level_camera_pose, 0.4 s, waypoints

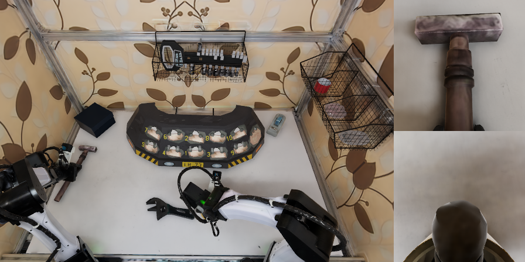R 56 836 349, 8 86 50, 98 1 -19, 24. L -522 867 520, 13 70 70, 98 1 -19, 21. Camera 881, 0 77 64, 100 0 0
R514709337508586550598501481024 L369717380513570570598501481021

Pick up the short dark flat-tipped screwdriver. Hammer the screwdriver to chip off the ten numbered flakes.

R514699338507582556599502484000 L378698376508563577593522472000
